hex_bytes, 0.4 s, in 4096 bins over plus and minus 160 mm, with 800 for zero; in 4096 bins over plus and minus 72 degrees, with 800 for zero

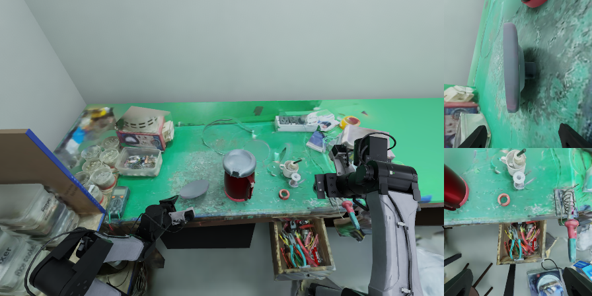R 325 563 345, 0 89 46, 100 0 -1, 92. L -193 805 417, 35 44 83, 25 81 -53, 72. Camera 872, -1 74 68, 100 2 0

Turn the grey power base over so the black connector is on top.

8008008008008008000008057F880380080080038B
